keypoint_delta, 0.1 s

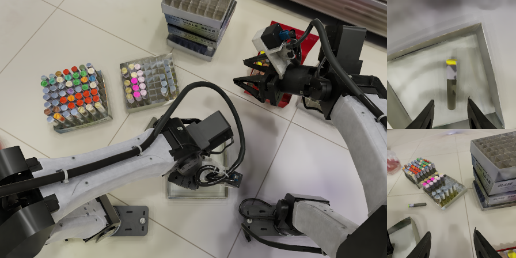R 106 516 297, -80 43 41, 50 12 86, 50. L 0 666 108, 15 99 -6, -34 -1 -94, 39. Camera 710, -1 95 31, 100 1 0

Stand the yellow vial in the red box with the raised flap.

R500500500498500496502501504 L497510501497500494499502503
